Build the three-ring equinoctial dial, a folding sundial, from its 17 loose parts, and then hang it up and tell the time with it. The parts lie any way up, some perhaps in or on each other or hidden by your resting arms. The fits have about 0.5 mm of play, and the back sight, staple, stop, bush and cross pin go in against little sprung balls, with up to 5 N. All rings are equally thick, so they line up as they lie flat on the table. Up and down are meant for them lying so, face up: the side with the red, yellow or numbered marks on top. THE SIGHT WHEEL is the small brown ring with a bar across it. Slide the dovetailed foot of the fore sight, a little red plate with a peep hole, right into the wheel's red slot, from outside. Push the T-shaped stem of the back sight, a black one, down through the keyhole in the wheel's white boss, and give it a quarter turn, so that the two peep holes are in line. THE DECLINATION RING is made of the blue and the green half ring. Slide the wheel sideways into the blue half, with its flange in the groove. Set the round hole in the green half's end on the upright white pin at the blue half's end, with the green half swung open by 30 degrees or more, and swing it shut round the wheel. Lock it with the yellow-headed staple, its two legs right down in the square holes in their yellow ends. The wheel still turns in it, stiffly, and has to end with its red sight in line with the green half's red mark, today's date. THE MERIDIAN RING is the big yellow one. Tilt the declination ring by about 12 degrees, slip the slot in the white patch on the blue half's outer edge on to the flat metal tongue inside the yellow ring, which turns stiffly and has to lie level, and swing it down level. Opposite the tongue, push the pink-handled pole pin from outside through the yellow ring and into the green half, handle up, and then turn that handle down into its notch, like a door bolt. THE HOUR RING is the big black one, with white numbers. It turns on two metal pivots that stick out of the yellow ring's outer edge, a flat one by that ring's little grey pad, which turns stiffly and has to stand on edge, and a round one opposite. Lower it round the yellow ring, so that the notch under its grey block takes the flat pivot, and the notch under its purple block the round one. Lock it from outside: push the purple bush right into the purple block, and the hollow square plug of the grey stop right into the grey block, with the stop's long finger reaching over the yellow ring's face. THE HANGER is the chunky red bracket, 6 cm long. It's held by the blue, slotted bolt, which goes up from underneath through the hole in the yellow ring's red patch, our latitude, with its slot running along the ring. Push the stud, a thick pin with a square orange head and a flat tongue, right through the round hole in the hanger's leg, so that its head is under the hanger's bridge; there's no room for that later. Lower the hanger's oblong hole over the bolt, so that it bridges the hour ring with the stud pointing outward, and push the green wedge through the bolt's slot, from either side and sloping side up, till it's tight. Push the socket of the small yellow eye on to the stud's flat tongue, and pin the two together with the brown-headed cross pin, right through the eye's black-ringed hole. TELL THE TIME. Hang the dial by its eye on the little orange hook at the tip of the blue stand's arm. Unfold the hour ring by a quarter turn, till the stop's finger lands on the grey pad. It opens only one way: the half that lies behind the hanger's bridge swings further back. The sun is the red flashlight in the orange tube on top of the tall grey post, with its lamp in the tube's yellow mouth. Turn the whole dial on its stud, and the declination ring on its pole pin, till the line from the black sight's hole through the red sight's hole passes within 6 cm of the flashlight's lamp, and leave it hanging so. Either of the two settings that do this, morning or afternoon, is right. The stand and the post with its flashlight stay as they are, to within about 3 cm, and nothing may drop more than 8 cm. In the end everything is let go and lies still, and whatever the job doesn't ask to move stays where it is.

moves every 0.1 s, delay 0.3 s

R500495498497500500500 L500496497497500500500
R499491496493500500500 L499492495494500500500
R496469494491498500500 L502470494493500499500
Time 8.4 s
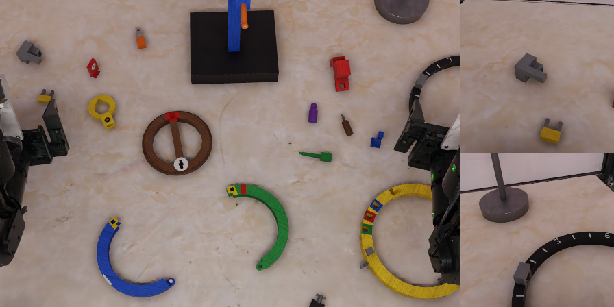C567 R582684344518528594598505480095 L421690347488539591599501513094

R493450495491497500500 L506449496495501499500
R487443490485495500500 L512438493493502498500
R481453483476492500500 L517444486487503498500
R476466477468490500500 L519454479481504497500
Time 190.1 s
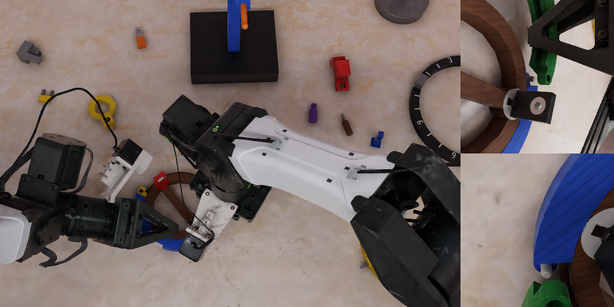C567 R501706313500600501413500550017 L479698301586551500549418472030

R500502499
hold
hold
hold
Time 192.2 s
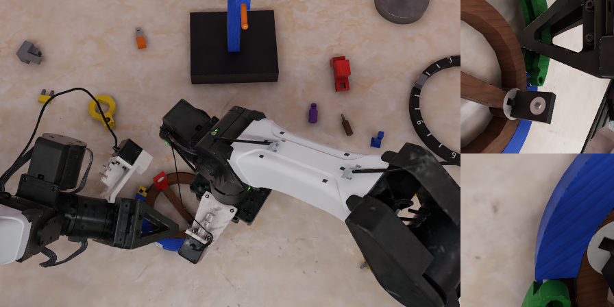C567 R501708313501600500414500551017 L479698301586551500549418472030

R502501499
R501501499500499500490
hold
R501501499500498499490
hold
R500501499500497499490
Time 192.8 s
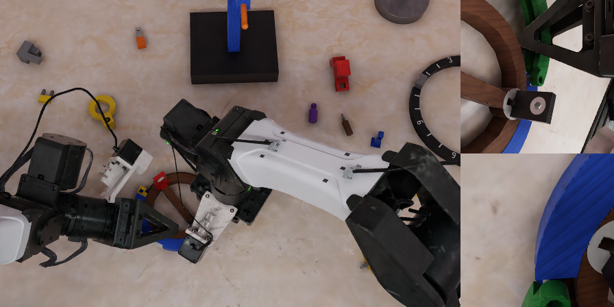C567 R501708313500600500415500552017 L479698301586551500549418472030

R500501499500497499490
R500501499500496499490
R500501499500497499490
R500501499500497499490
hold
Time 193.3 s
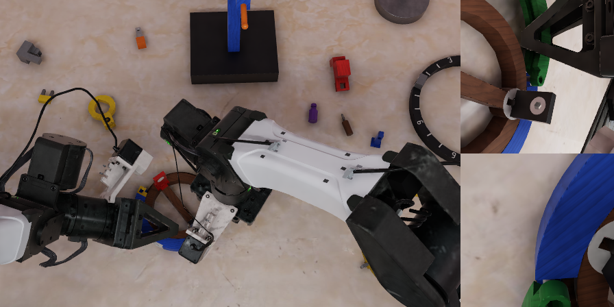C567 R501708313500600500414500551017 L479698301586551500549418472030

hold
R500501499499498499490
R499501499
hold
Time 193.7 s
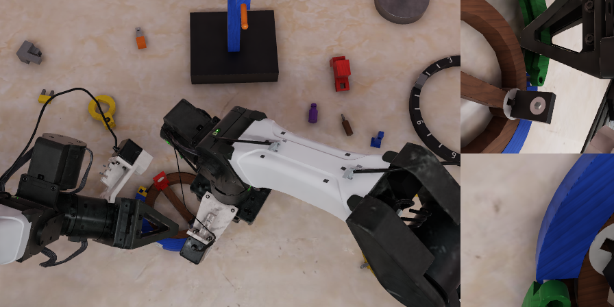C567 R501708313500600500413500549017 L479698301586551500549418472030

R499501500
R500501500500501500490
hold
hold
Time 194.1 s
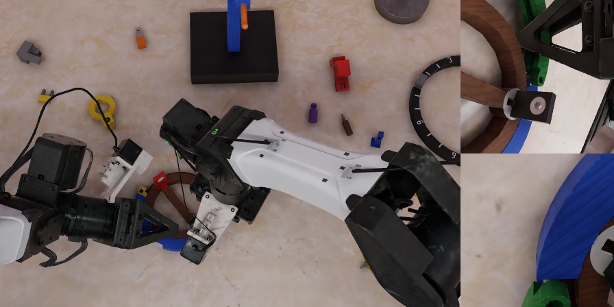C567 R500708313500600500412500548017 L479698301586551500549418472030

R500501500500502500490
hold
R500501500500503500490
R500500501500504500490
R501500501500504500490
R501500501500503500490
hold
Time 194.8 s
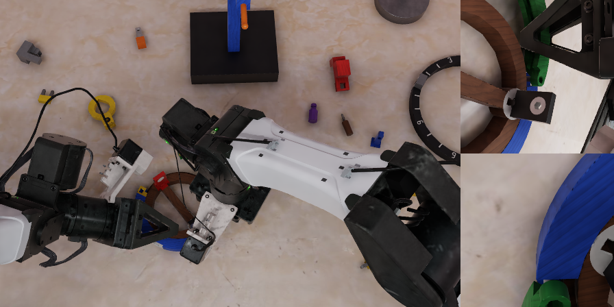C567 R501708313501600500413501549017 L479698301586551500549418472030

hold
R501500502500502500490
R501500502
R501500502500502500490
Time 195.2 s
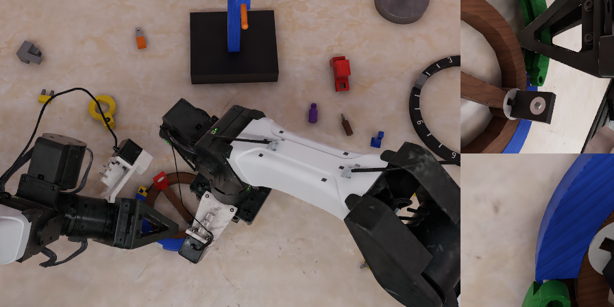C567 R501708313501600499414501551017 L479698301586551500549418472030

hold
hold
hold
R500500501500499500490
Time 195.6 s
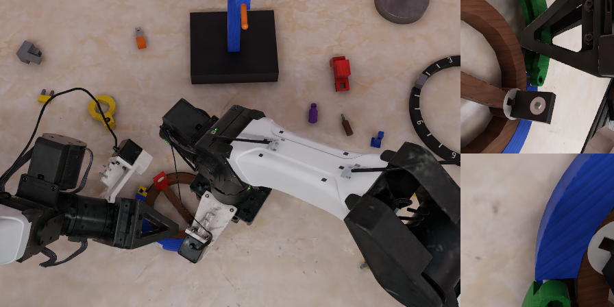C567 R501708312501600499414501552017 L479698301586551500549418472030

hold
R500500502500498500490
R501500502
R501500502500497500490
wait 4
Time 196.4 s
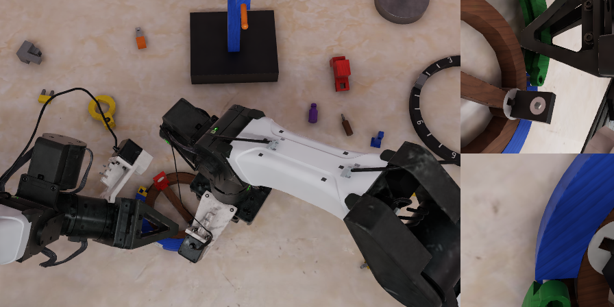C567 R501708313501600499414501551017 L479698301586551500549418472030

hold
hold
R501500501501499500490
hold
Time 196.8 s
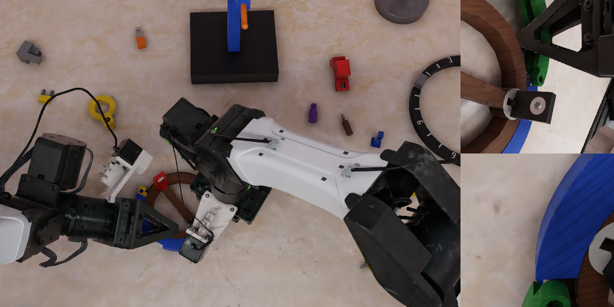C567 R501709313501600499413501550017 L479698301586551500549418472030

R501500500501498500490
hold
hold
R501500499501498500490
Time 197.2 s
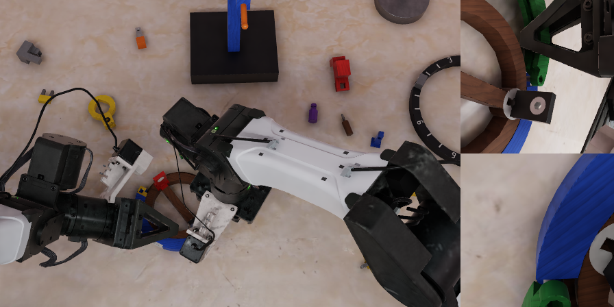C567 R501709313500600499413501549017 L479698301586551500549418472030

hold
R501500498
R501500498500500500490
R501500498500501499490
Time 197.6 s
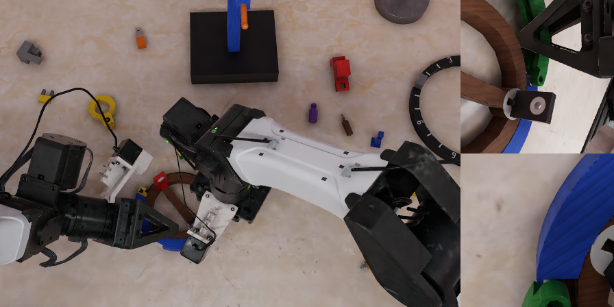C567 R500709313500600499412501548017 L479698301586551500549418472030

R501500497
R501500497500502499490
R501500497
R501500497500503499490
R501500496500503500490
R501500496500503500490
R500500496
R500500496500503499490
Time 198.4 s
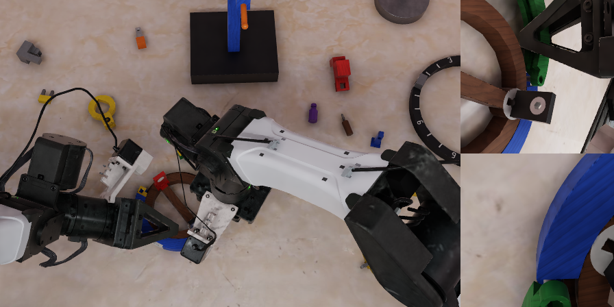C567 R501709313500600499412500548017 L479698301586551500549418472030

R500500496500503499490
R500500497500503499490
R500500497
R500500497
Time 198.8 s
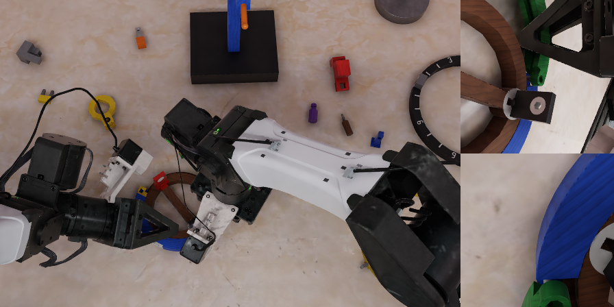C567 R501709313500600500413500550017 L479698301586551500549418472030

R500500497
R500500498
hold
R499500499
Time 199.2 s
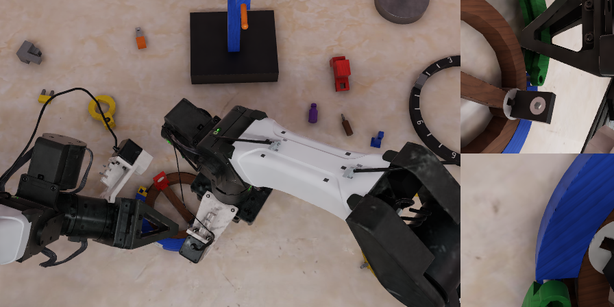C567 R501709313500600500414500551017 L479698301586551500549418472030

R499500499500500499490
hold
R499500500
R499500501500499499490
hold
R499500501500498499490
R499500502
R499500502500497500490
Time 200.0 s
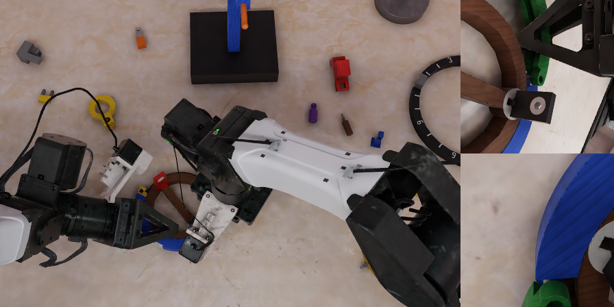C567 R501709313500600500414500551017 L479698301586551500549418472030

R499500502500497500490
R499500502500497501490
R499500502
R499500502
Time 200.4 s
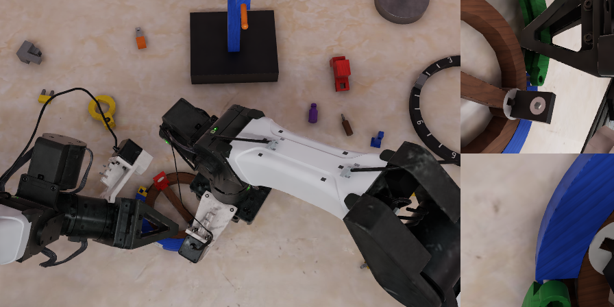C567 R501709313501600499414501550017 L479698301586551500549418472030

hold
hold
hold
R499500500
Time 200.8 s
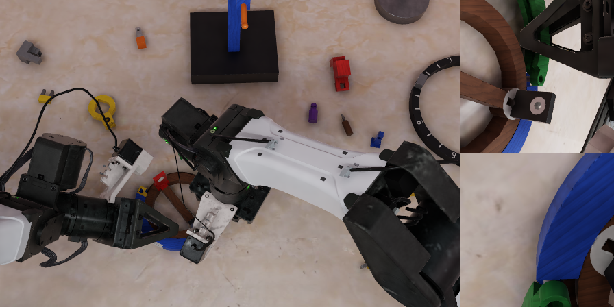C567 R501709313501600499412501548017 L479698301586551500549418472030

hold
R500500499500502501490
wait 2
R500502498
R499503498
R500506498
R500508498500502500490
R500508498
R500508498
R500508498
R500508498
R500508498
R500508498
R500508498
R500508498
R500508498
R500508498
R500508498
R500508498
R500508498
R501505498
R502502499
R502499499
R502497499501502499490
R501494499
R501491499
R501491499
R501491499
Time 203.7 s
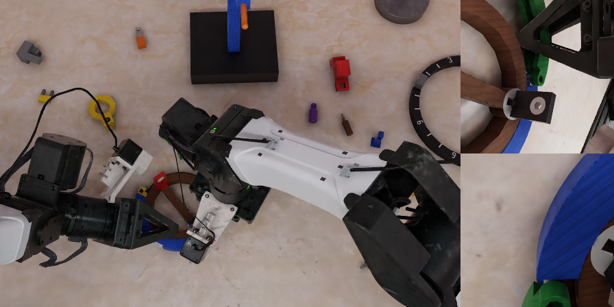C567 R501709313501600499412501548017 L479698301586551500549418472030

R501491499
R501491500
R499492499
R498492499
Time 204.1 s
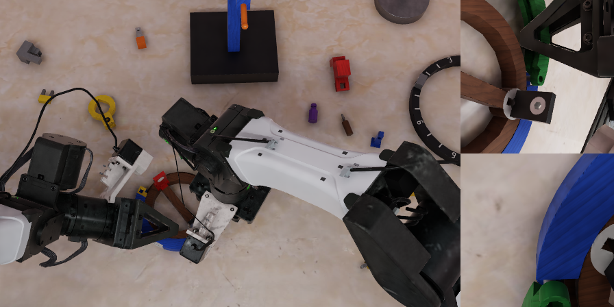C567 R501709313502600500413502549017 L479698301586551500549418472030

R496493499
R495494499500500503490
R495494500500500504490
R495495500500500503490
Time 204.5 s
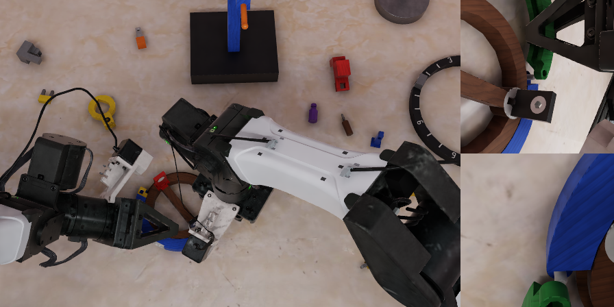C567 R502708313505600501413504550017 L479698301586551500549418472030

R495495500500500503490
R495495500500500503490
R496495500
R497496500
R498498501
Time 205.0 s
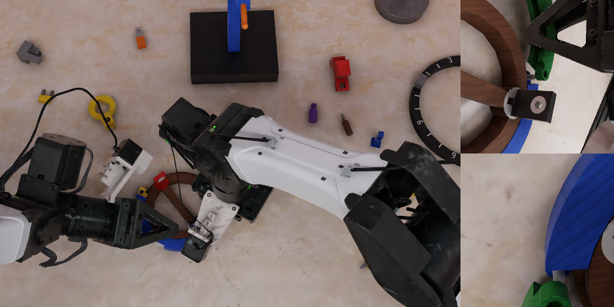C567 R502708313504600500414504550017 L479698301586551500549418472030

hold
hold
hold
R499503501
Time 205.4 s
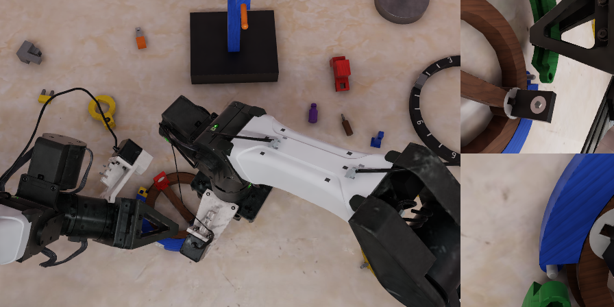C567 R501706313503600500414502550017 L479698301586551500549418472030

R498505501500498501490
R499506500
R500507500
R502508499
R503509498
R504509498
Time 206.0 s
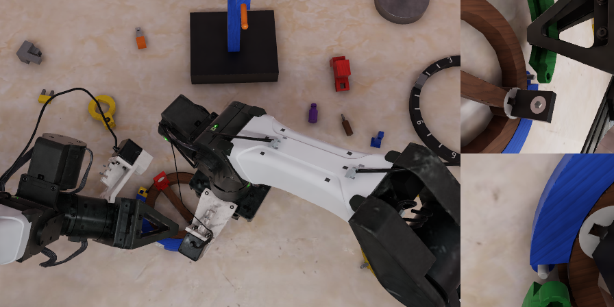C567 R500706313501600501414500550017 L479698301586551500549418472030

R506510498499499497490
R506510497499499497490
R507509497499500497490
R507509497498500497490
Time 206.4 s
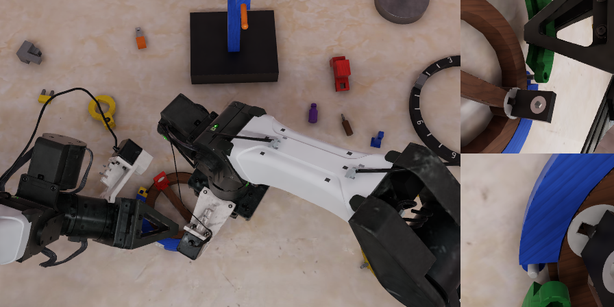C567 R500706314500600502413499550017 L479698301586551500549418472030

R508509497498501497490
R508510496498501497490
R507509495498501497490
R507510495498501497490
R508509495498502497490
R507509495498501497490
R506509494498500497490
R506509494498499497490
R506509495498498497490
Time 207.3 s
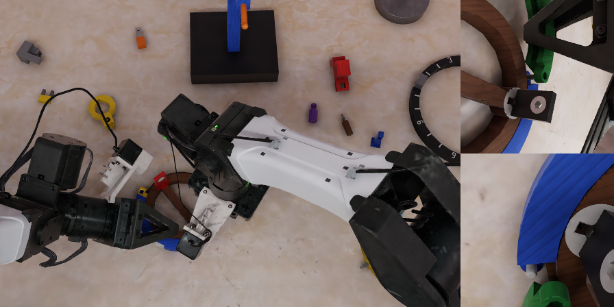C567 R500706314499600502414498551017 L479698301586551500549418472030

R506509495498498496490
R506509495498498496490
R506509495498497496490
R506508495498497496490
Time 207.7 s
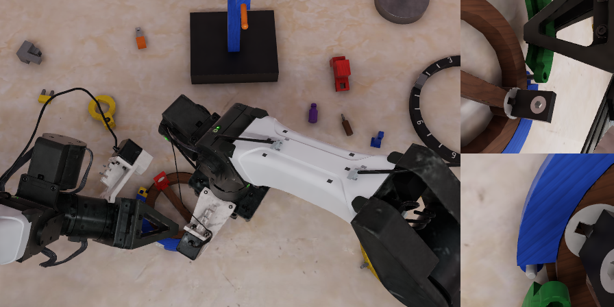C567 R500707314499600503414497551017 L479698301586551500549418472030

R506508495498497496490
R505508495498496496490
R505508495498496496490
R505508495498496496490
R505508495498497496490
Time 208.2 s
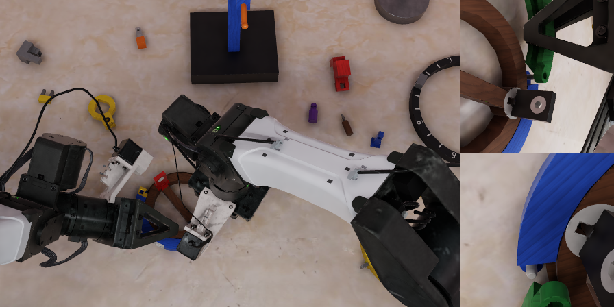C567 R500707314499600503414497551017 L479698301586551500549418472030

R504508495498497496490
R504508495498498496490
R504508495498498496490
R504508495497499496490
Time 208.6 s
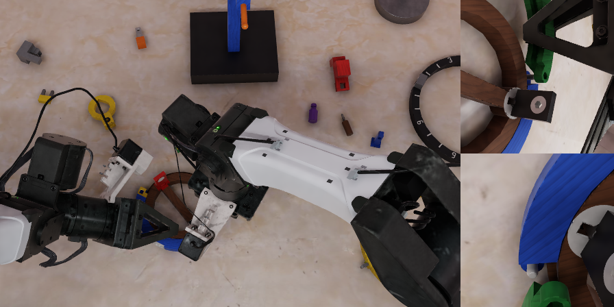C567 R500707314498600503412497548017 L479698301586551500549418472030

R504508495497499496490
R504508496497500497490
R504508496497501497490
R504508496497501497490
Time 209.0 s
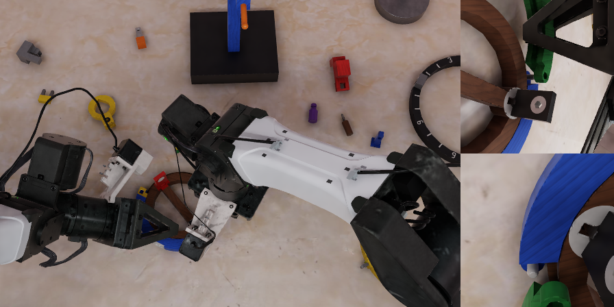C567 R500706314499600503412497547017 L479698301586551500549418472030

R504508496497502497490
R504508496497502497490
R504508496497503497490
R504508497497503497490
R505508497497504497490
R505508497497504497490
R505508497497504497490
R505508497497504497490
R505508497497505497490
R505508498498505497490
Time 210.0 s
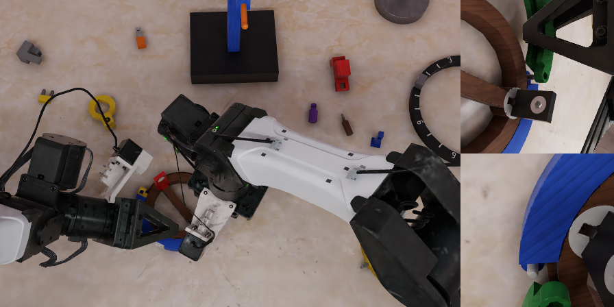C567 R500706314499600503412498548017 L479698301586551500549418472030

R506508498498504497490
R506508498498503497490
R506508498498503497490
R506508498498502497490
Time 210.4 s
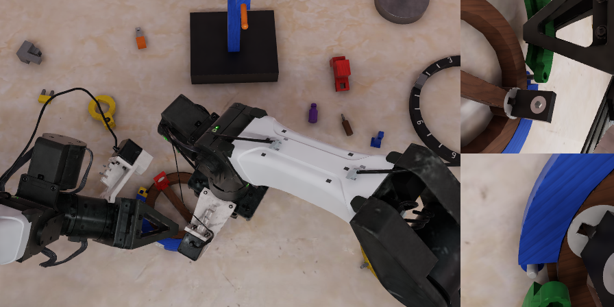C567 R500707314499600503413498549017 L479698301586551500549418472030

R506508499498502497490
R506508499498501497490
R507508499498501497490
R506508499498501497490
R506508499498501497490
R506508499498501497490
R506508499498501497490
R506508499498501497490
R506508499498501497490
R506508499498501497490
R506508499498501497490
R506508499498501497490
R506508499498501497490
R506508499498501497490
R506508499498501497490
R506508499498501497490
R507508499498501497490
R507508499498500497490
R507507499498500497490
R507508499498499497490
R507508498498499497490
R507508498498499497490
R507508498498499497490
R507508497498499497490
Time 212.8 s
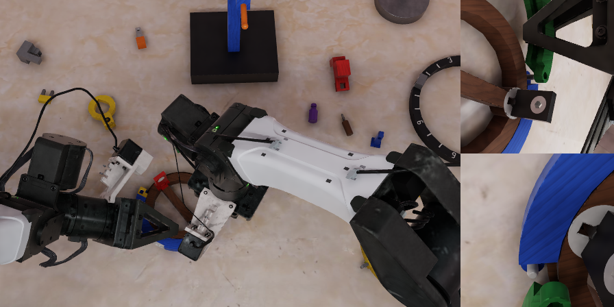C567 R500707314499600503412498548017 L479698301586551500549418472030

R507508497498499497490
R507508496498499497490
R507508496498500497490
R507508496498501497490
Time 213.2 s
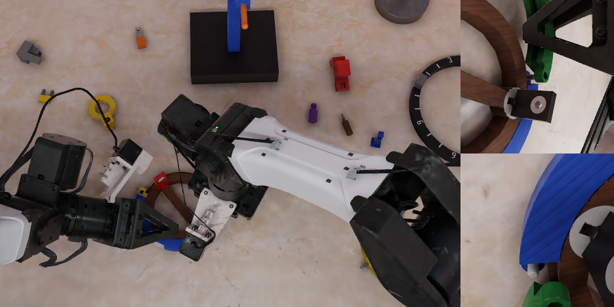C567 R500707314499600503412498547017 L479698301586551500549418472030

R507508495498501497490
R507508495498502497490
R507508495497502497490
R507508494497503497490
R507508494497503497490
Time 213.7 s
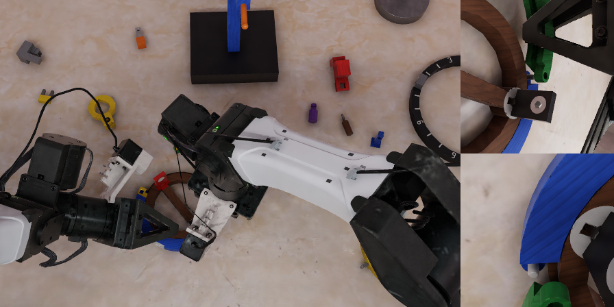C567 R500707314499600503411497546017 L479698301586551500549418472030

R507508494497503497490
R507508493497504497490
R507508493497504497490
R506508493497504497490
R506508494497504497490
R506508493497504496490
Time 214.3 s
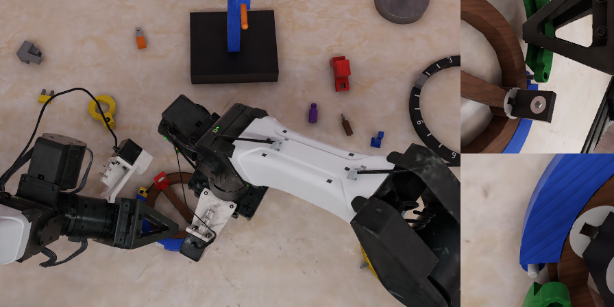C567 R500707314499600503412497547017 L479698301586551500549418472030

R505508493497504497490
R505508494497504497490
R505508493497504497490
R505508494497503497490
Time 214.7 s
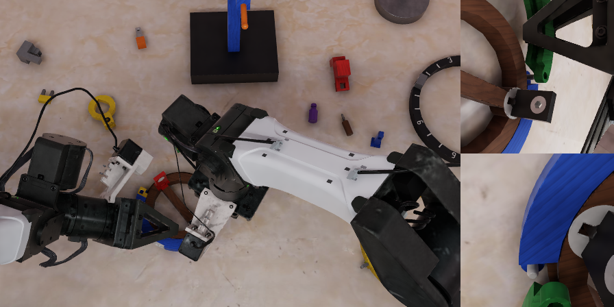C567 R500707314499600503413497549017 L479698301586551500549418472030

R504508494497502497490
R504508495497501497490
R504508495497501497490
R504507496497501497490
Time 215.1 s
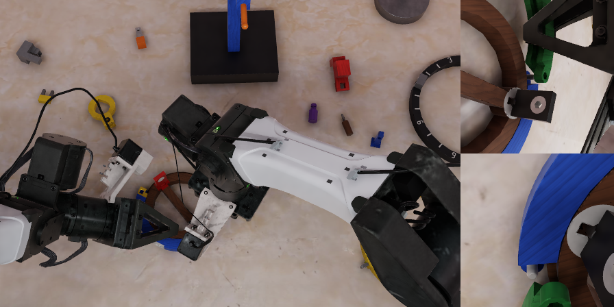C567 R500707314499600503413497550017 L479698301586551500549418472030

R504507496497500497490
R504507497497500497490
R504507497498500497490
R503507497498499497490
R504508498498499497490
R504507498498499497490
R504507498498498497490
R504508499498498497490
R504508499498498497490
R504508499497499497490
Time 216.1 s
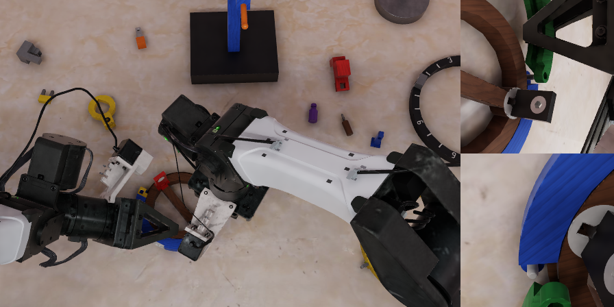C567 R500707314499600503413497549017 L479698301586551500549418472030

R504507499497499497490
R504507499498500497490
R505508499498500497490
R505508498498501497490
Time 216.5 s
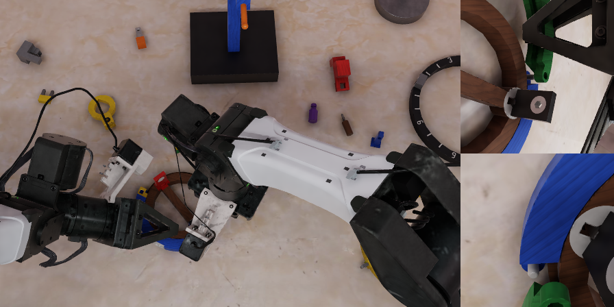C567 R500707314499600503412498547017 L479698301586551500549418472030

R505508498498502497490
R505507497498502497490
R505507497498503497490
R505507497498503497490
R505508496498503497490
R505509496498503497490
R505510496498503497490
R505513496498503497490
R505516496498503497490
R505515496498503497490
R505515496498503497490
R505515496498502497490
R505515496498502497490
R505515496498502497490
R505515496498502497490
R505515496498502497490
R505515496498502497490
R505515496498502497490
R505515496498502497490
R505515496498502497490
R505515496498502497490
R505515496498502497490
R506512495498502496490
R507509495498502496490
R507507495498502496490
R507504495498502496490
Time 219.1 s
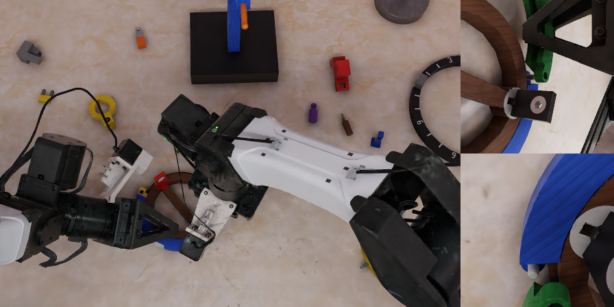C567 R500707314499600503412498547017 L479698301586551500549418472030

R507501495498501496490
R506499496498501496490
R506499496498501496490
R506499496498502496490
R506499496498502496490
R498492502
R498491503
R498491503
R497491503
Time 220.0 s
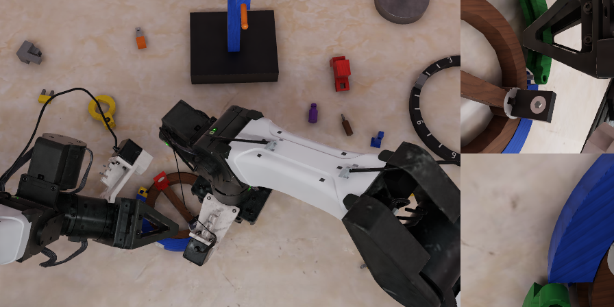C567 R502709312504600500412504547017 L479698301586551500549418472030

R497491504
R493492506503501503490
R491492507504501504490
R491493507503500504490
R493494505503500504490
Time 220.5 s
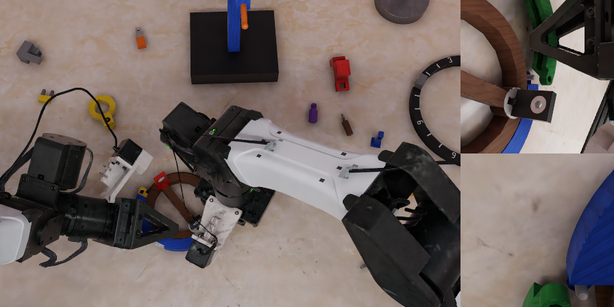C567 R504708311507600498412507548017 L479698301586551500549418472030

R494495505502500504490
R495496503502500503490
R497496502
R498496502
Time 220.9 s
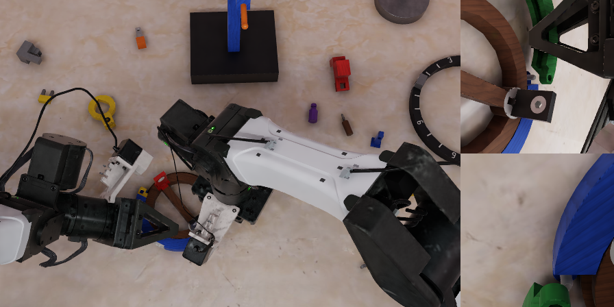C567 R502708312506600500413505548017 L479698301586551500549418472030

R499496501
R500497500
hold
hold
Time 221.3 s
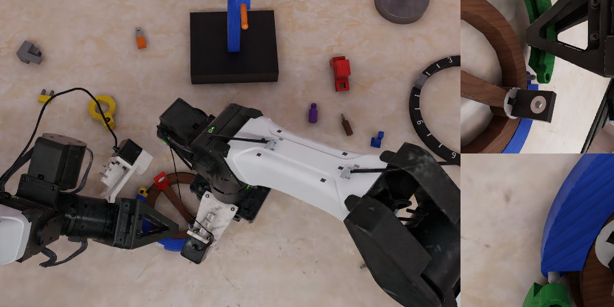C567 R501707313504600501412503548017 L479698301586551500549418472030

R502502499
R501502499
R502502499
R501502499
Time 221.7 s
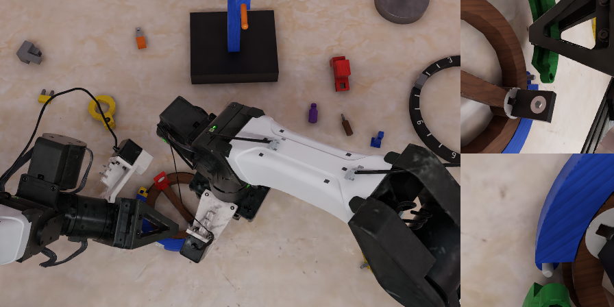C567 R501706313503600502412502548017 L479698301586551500549418472030

R501502499
R501502499
R501502499
R501504499
R501505499500500499490
R501505499
R501504500
R500503500
R500503500
R500502501
R500502500
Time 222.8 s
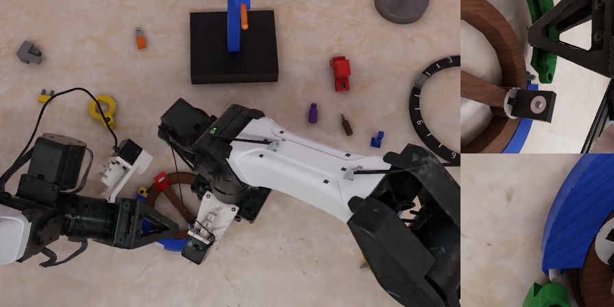C567 R502707313503600501412502548017 L479698301586551500549418472030

R500502500
R500502500
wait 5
R500503500
R500504500
R500505500
R500506500
R501506500500501499490
R502506501
R502506500
